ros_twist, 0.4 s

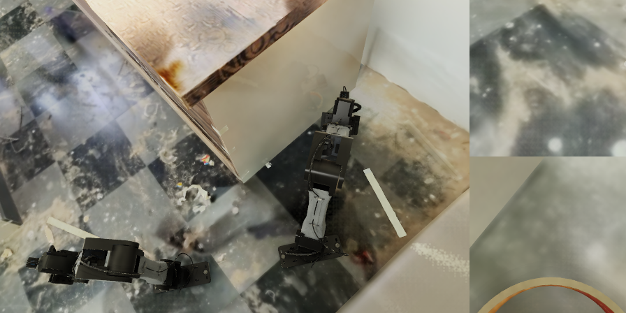R 440 -450 17, 59 -26 -76, -41 -91 0, 83. L 96 624 95, 19 81 -55, 97 -23 0, 51. Camera -169 -163 1107, 46 10 -88, -16 -97 -20

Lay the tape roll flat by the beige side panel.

right_twist: {linear: {x: 0.000, y: 0.001, z: 0.000}, angular: {x: -0.01, y: -0.01, z: -0.02}}
right_gripper: {position: 0.092}
left_twist: {linear: {x: 0.000, y: 0.000, z: 0.000}, angular: {x: 0.00, y: 0.00, z: 0.00}}
left_gripper: {position: 0.052}
